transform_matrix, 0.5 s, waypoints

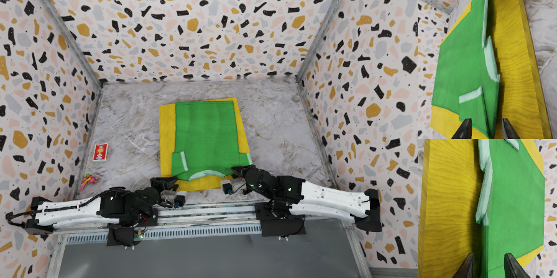R 136 -116 128, 60 53 -59, 67 7 74, 31. L 105 118 135, 58 -65 -50, -67 -3 -74, 31. Camera -172 8 960, 49 -3 -87, -6 -100 1
right matrix: -0.439 0.665 0.604 0.136 0.844 0.074 0.532 -0.116 0.309 0.743 -0.594 0.128; gripper: 0.031
left matrix: -0.467 -0.668 0.580 0.105 -0.763 -0.027 -0.646 0.118 0.447 -0.744 -0.497 0.135; gripper: 0.031

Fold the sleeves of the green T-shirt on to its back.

right matrix: -0.382 0.682 0.623 0.135 0.877 0.056 0.477 -0.128 0.290 0.729 -0.620 0.125; gripper: 0.032
left matrix: -0.421 -0.669 0.612 0.108 -0.799 -0.046 -0.600 0.127 0.429 -0.742 -0.515 0.133; gripper: 0.032
